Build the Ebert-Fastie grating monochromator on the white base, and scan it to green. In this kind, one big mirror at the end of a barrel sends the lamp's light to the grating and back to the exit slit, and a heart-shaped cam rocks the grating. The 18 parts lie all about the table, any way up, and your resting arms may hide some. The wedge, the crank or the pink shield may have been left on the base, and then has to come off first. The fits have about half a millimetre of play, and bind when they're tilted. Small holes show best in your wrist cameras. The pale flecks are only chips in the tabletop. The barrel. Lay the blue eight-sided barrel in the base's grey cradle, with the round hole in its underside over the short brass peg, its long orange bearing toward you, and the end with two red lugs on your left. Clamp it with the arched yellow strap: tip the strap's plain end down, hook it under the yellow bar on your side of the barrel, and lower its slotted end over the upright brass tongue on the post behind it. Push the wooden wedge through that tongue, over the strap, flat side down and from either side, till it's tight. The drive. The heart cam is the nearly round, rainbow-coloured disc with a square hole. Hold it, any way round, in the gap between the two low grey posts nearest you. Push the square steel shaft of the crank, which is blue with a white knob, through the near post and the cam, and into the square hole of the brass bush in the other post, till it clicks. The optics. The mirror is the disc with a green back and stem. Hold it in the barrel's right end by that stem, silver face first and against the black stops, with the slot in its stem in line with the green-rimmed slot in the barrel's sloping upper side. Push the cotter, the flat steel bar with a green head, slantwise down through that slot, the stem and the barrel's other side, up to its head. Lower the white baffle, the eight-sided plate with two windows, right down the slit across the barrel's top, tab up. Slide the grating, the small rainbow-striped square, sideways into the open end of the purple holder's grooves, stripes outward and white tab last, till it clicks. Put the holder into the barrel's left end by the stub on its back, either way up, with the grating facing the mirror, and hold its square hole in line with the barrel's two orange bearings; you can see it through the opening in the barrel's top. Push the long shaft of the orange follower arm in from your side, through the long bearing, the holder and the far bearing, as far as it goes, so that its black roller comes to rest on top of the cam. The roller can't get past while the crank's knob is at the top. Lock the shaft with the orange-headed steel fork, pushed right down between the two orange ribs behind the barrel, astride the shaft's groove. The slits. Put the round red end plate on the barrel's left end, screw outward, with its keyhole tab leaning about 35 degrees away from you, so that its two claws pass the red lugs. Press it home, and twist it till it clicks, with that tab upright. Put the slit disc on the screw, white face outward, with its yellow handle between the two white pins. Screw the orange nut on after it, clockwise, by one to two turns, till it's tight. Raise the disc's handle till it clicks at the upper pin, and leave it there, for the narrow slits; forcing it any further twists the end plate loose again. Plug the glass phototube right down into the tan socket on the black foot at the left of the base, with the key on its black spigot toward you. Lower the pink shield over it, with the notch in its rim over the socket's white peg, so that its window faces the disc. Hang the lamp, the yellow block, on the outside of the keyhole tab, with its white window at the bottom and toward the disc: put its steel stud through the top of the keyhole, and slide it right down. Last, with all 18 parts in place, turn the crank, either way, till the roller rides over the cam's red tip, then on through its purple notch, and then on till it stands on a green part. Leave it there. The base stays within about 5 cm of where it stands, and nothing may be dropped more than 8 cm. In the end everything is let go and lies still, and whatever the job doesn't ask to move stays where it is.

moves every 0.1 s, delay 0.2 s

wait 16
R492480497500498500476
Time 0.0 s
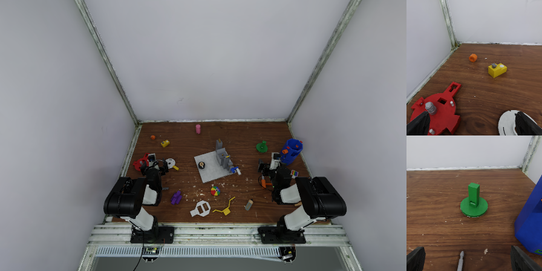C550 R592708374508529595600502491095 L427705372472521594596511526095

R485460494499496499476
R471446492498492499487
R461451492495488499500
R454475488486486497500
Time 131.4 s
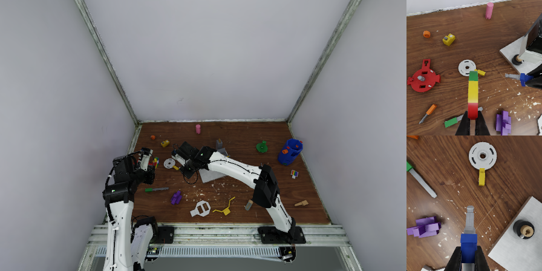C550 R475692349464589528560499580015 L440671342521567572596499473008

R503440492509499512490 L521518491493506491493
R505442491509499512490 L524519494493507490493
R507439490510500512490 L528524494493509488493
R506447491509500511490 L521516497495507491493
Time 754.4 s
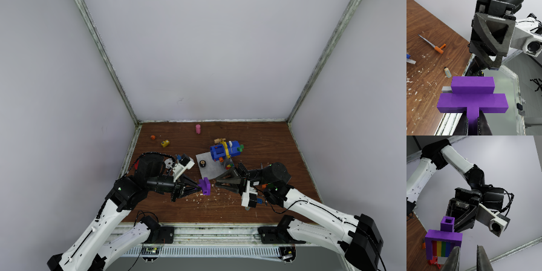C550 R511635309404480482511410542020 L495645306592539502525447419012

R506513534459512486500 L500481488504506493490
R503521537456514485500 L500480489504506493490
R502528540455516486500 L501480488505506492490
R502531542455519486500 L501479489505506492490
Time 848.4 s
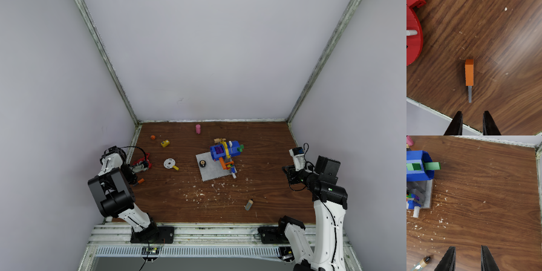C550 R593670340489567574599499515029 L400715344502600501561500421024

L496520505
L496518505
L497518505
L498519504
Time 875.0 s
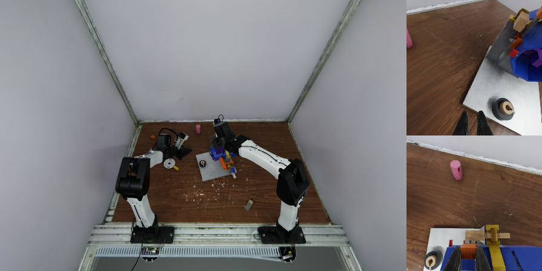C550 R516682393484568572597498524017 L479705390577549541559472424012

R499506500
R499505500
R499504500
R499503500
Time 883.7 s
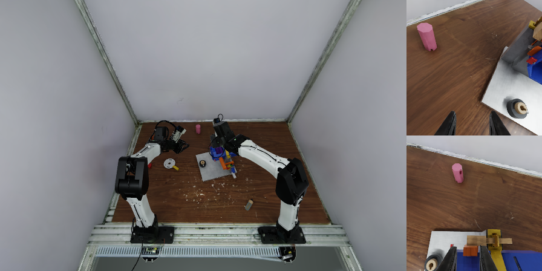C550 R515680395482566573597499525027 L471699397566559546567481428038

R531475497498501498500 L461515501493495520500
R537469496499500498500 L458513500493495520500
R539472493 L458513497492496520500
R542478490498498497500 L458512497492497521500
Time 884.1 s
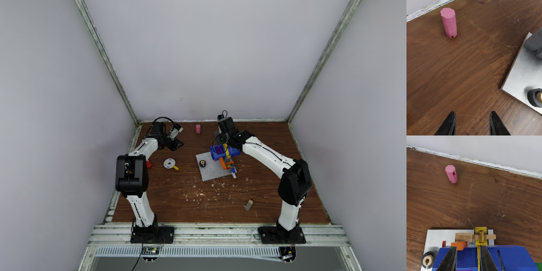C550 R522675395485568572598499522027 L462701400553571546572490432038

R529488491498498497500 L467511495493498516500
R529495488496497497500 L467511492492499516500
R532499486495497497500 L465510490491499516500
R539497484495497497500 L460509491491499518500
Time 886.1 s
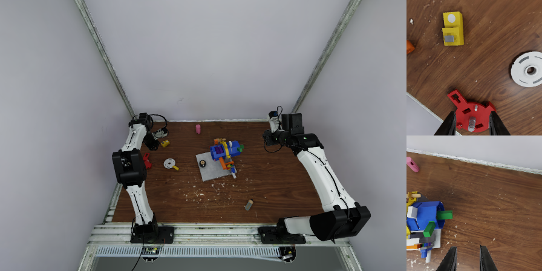C550 R576656377490570571599498516027 L422702393498598518567514427038

R518511472497497500500 L476501478487503509500
R514510471498496500500 L477501477487503509500
R512514468497496500500 L478501477487503508500
R516518460497496500500 L476499477486504509500
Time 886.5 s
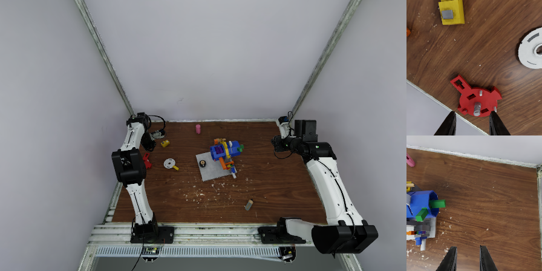C550 R584656368491570571599498514027 L416701390491599510564513424038

R512514470497496500500 L480500479488503507500
R507516469498496501500 L481501479488503507500
R505520468498495501500 L482501478487503506500
R507526460498496501500 L480501479487503506500
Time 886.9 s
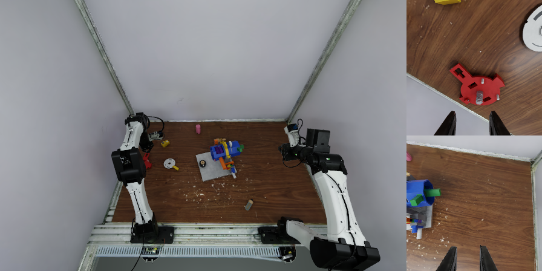C550 R590657358492569572599498513027 L412700388486599503561511421038

R504518470499496501500 L483501481489502505500
R498523475500495501500 L485502480488502505500
R496529480500495502500 L487503481488502504500
R497535480499496502500 L487504482489502504500
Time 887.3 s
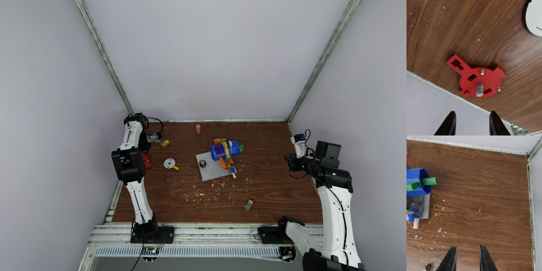C550 R594660348493568573599498512027 L409700386482598498558508419038

R498528484500497501500 L488504482489501504500
R496517491502496500500 L489502483490501503500
R496510496502496500500 L489507484491501503500
R497508500501496501500 L489510485493501502500
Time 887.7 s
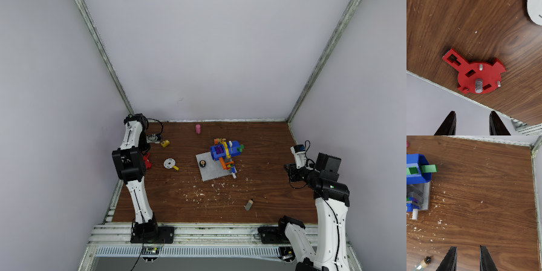C550 R594668341492568573599499512027 L407701384480598493557506418038

R497507501500496501500 L489512484493500502500
R496507501500496501500 L490513485494500502500
R496507501499497501500 L491510488495500502500
R496508501499497501500 L491510489496500502500
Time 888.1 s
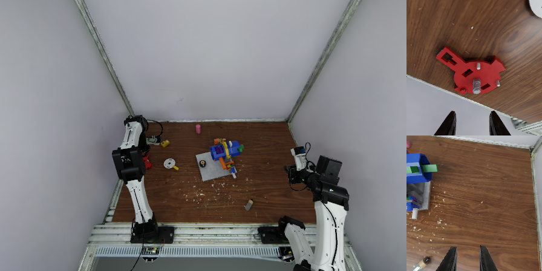C550 R594668340492566574599498513027 L406704383480597490556503417038

R497508501 L491509489497500502500
R497508501 L491508489496500502500
R497508501 L491503489497500502500
R497508501 L492499491497500502500
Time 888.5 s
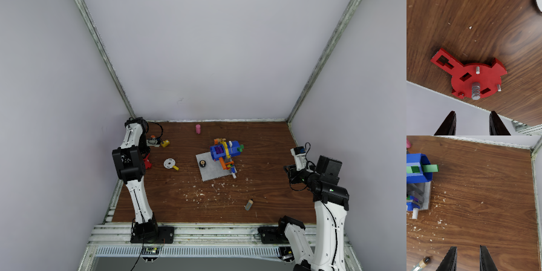C550 R594668340492566574599498513027 L406707382480597489556502417038

R497508501 L493499490497500502500
R497508501 L493498489496500502500
R497508501 L493498489496500502500
R497508501 L493498488496500502500
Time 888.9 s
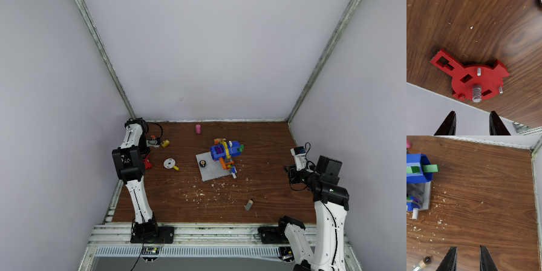C550 R594668340492566574599498513027 L405708382480597490556503417038

R497508501499497501500 L493498489496500502500
R497508501499497501500 L493498489496500502500
R497508501499497501500 L493498489496500502500
R497508501 L493498488496500502500
R497508501 L493498488496500502500
R497507501 L495498489496500502500
R498504501 L496498489496500502500
R499502501 L497498490496500501500
R499503500 L497498490497500501500
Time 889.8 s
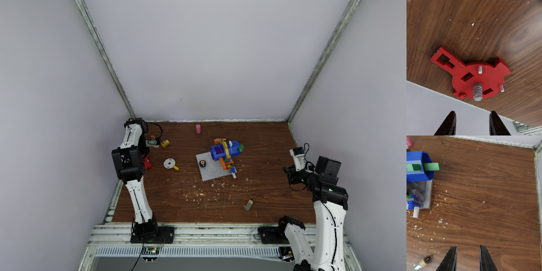C550 R593670340490567574599499514027 L405708382479597489556503418038

R499503500 L497498490497500501500
R499503500 L497498490497500501500
R499503500 L497498490497500501500
R499503500 L497498490497500501500
R499503500 L497497492
R499503500 L497496493
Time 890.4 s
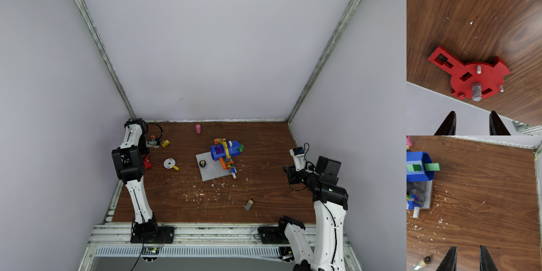C550 R593670340490566574599499515027 L404708382479597488556502417038

R499503500 L498496493
R499503500 L498496493
R499502500 L498496493
L497495494
L498495494
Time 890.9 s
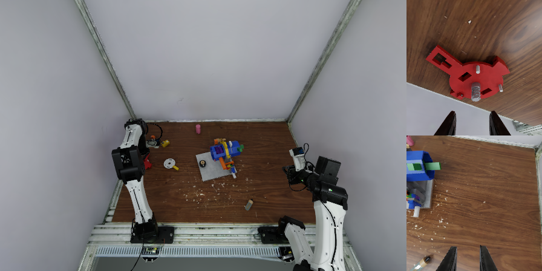C550 R593670340489567574599499515027 L404709381479597488556502417038

L498495494
L498495494
L498495494
L499495494
L499495494
L499495494
L499495494
L499495494
L499495495
L499495497
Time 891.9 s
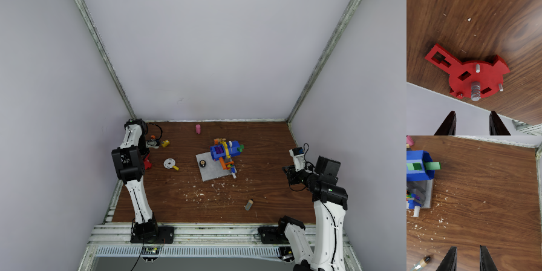C550 R593670340489567574599499515027 L404709381479597487556502417038

L500497498
L500498499
hold
hold
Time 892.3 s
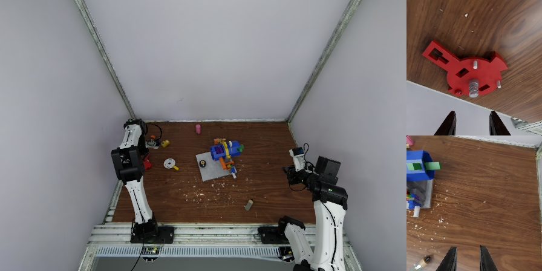C550 R593670340489567574599499515027 L404708380478597486556501417038

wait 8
L498508499
L496516498
L494522497500501500500
L493523501
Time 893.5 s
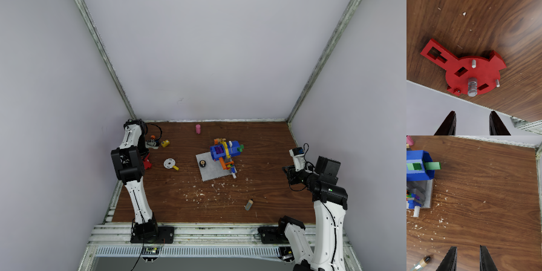C550 R593670340489567574599499515027 L404708379478597485556500417038

L493518505503501501500
L494514508504501501500
L495512508504501501500
L496512507503501501500
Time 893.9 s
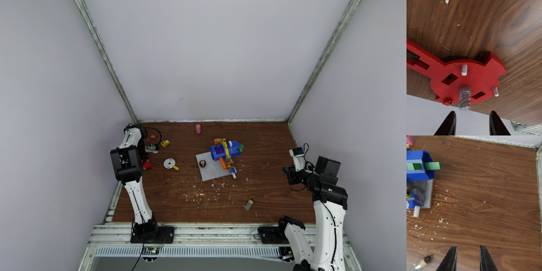C550 R593670340489567574599499515027 L402715376479596483556498417038

L497512505
L497510505
L497511505
L496511505
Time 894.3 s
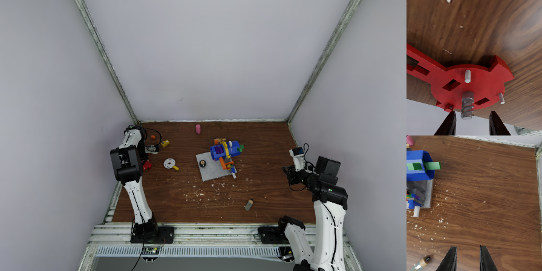C550 R593670340489567574599499515027 L401717376478596484555499417038

L497511504
L498510504
L499508504
L499506505
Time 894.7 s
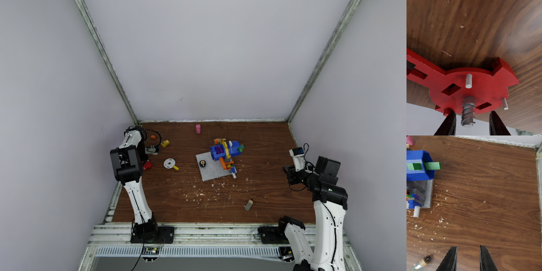C550 R593670340489567574599499515027 L401719376478596485555499417038

L499506504
L499506504
L499506504
L499506503
L499506503
L499506503
L499506503
L499506503
L500505503
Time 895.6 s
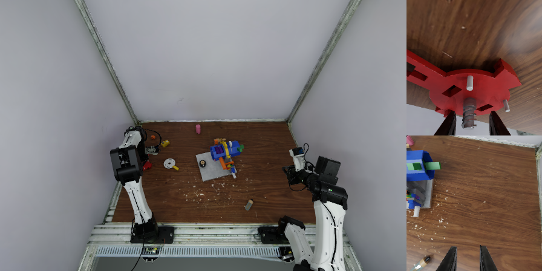C550 R593670340489567574599499515027 L401719377478596486555500417038

L500504502
L500504501
L500504500
L500504500
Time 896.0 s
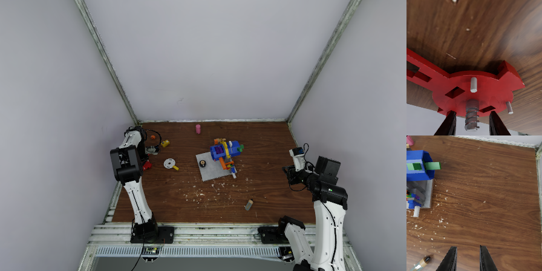C550 R593670340489567574599499515027 L400720377478597487555501417038

L500504500
L500504500
L501504500
L500504500
L500504500
L501504500
L500504500
L500504500
L500504500
L500504500
L501504500
L500504500
L500504500
L500504500
L500504500
L501504500
L501504500
L500504500
L500503500
L500504500
L500503500
L500504499499499500467
L501504500499500500467
L501504500499500500485
L501504500499500499492
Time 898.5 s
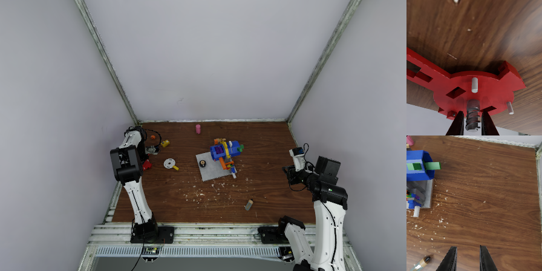C550 R593670340489567574599499515027 L400720378478597487555502417018

L501503499499499499492
L501503499499499499492
L501504499
L501504499
L501503499
L501504499
L501504500
L501503499
L501503499
L501504500
L501503500
L501503500
L501503499
L501504499
L501503500
R492495506501493499500 L501495499
R483489511502487498500 L501486499
R472491519503481498500 L501477499
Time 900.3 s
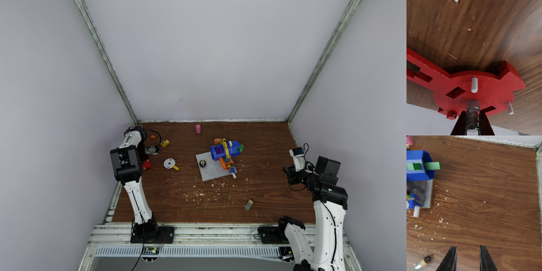C550 R593670340489567574599499515027 L400720378478597487555502417015

R464491524506477497500 L501471500
R461495525508477497500 L507470506504499498490
R460498524508478497500 L513470511508499496490
R469499518507483498500 L514475510508499496490
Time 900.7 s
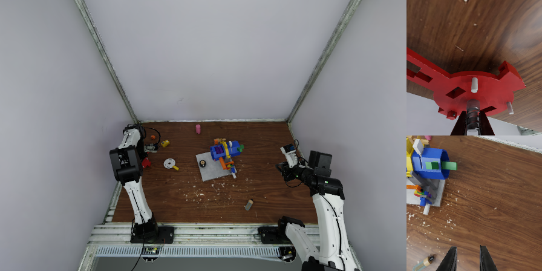C550 R585671345477568570594498533027 L400715379477597488555502417015

R469504516506484499500 L519473516513498494490
R466506514506484499500 L523470522517497493490
R465507512506485499500 L524470525518498494490
R463507511506484499500 L527472528520498493490
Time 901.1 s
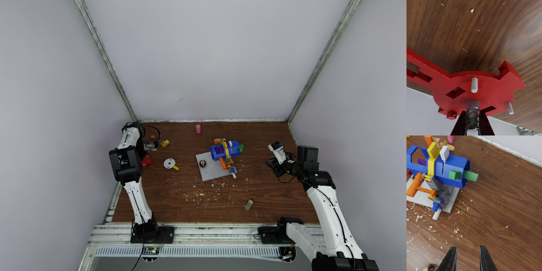C550 R575673351465566567586495550027 L402712380481598491556504417015

R462508510506485499500 L529475529521498491490
R462508509507485499500 L529477528520498491490
R461511507507486500500 L531477529521498490490
R461512506507487500500 L532476530521499489490
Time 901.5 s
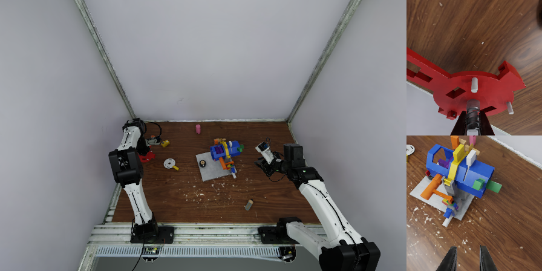C550 R562678353454565561576494565027 L407708386487599505558512419015

R462511505507487500500 L533475530521499488490
R463514505506489500500 L534473530522500487490
R464517505506490500500 L535472530522500487490
R466518504506491500500 L535471528521501487490
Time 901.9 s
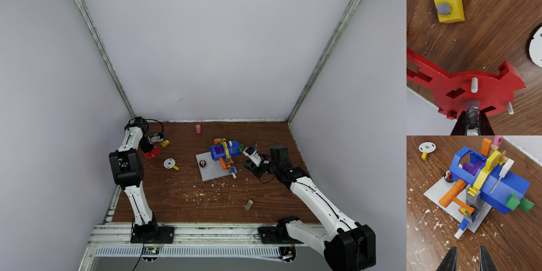C550 R550684353444563554565492576027 L415706392495598518560518422015

R479510505506495500500 L541467531523502485490
R490500506506499501500 L546465532525503482490
R497493507505501501500 L538468526521502485490
R499495505504501500500 L540466526522503484490
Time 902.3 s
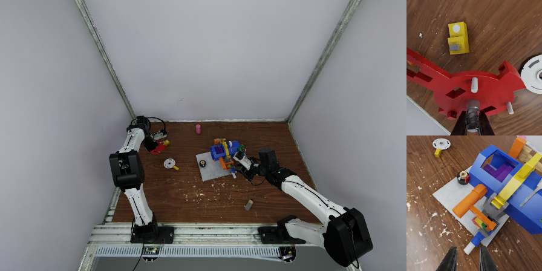C550 R541691353439562549556490582027 L423704397505595531561522424015

R499497502 L544463526523504482490
R499498502 L537466522520504485490
R500498501 L543463521521506483490
R500498501 L546460521523507481490
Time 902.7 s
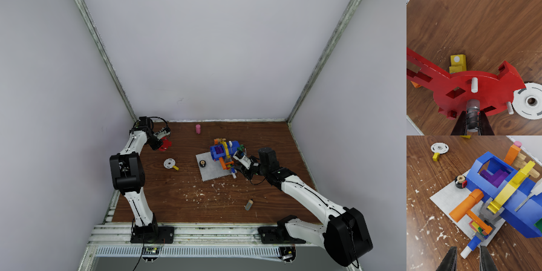C550 R540690354439561551557489582027 L432702400518589543563523426015

L539463517520506484490
L544460515520508482490
L548458514522509480490
L540461511519508483490
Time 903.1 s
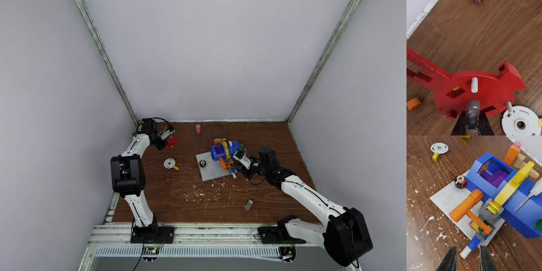C550 R540690354439560551557488582027 L442700403530581550563523426015

L545460507519510482490
L548458505520512480490
L540461504517510483490
L544461499517512482490
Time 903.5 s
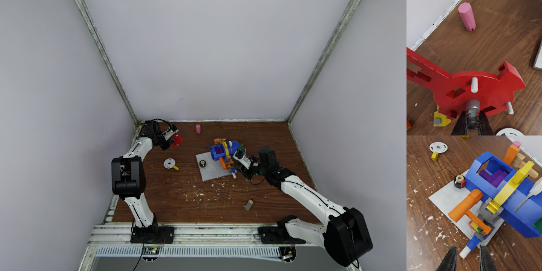C550 R540690354440561552557488581027 L451698403544571555562521424015

L547460496518513480490
L540463495516512483490
L543464490516514482490
L544463488516515480490
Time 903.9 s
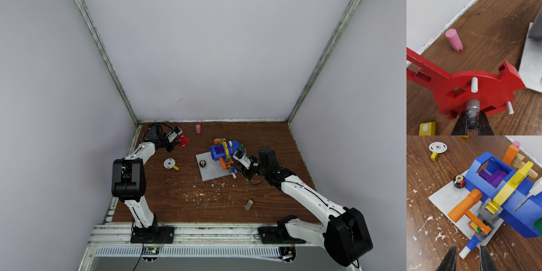C550 R540690354440561552557487581027 L461697400557561555559517421015

L538465488515513483490
L540468484514515483490
L539468480514516482490
L537470478513516483490
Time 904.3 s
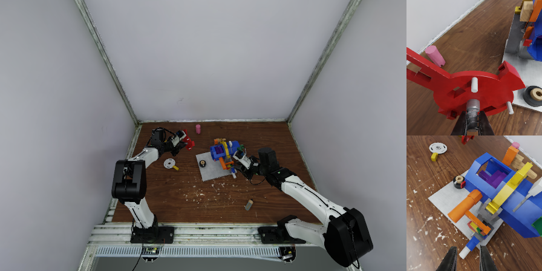C550 R540690354440560552557487581027 L471698395569550552553512416015

L538475474512517483490
L537477473512517484490
L537480470511517484490
L535487472510516485490
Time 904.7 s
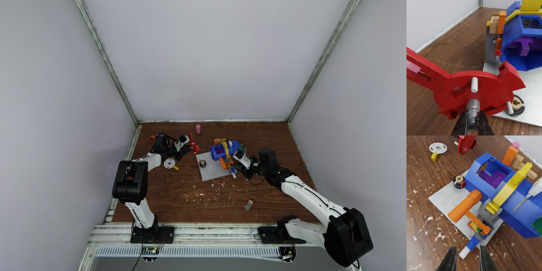C550 R540690354440560552557487581027 L480699388580540545545508411015

L532490477510514487490
L527494483509511489490
L523496486507509491490
L518492491507508492490
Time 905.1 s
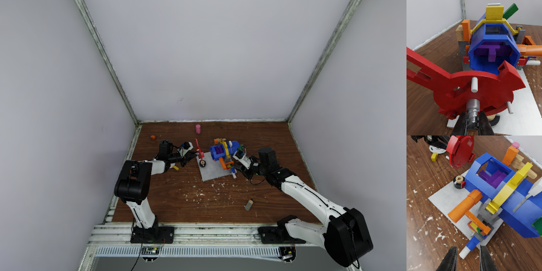C550 R540690354440560552557487581027 L488702379588530536536505407015

L518486496508507494490
L519484500508506495490
L520484500507505496490
L519485502506504496490
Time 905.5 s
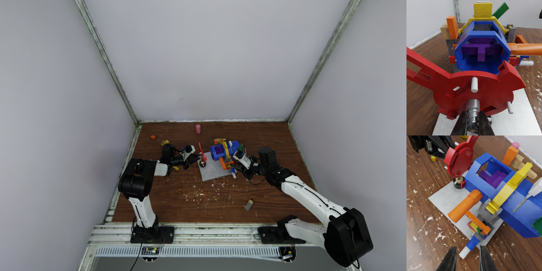C550 R540690354440560552557487581027 L492705377591527533533504406015

L516484505506503496490
L515484508507502496490
L515483509507502497490
L514483508508502497490
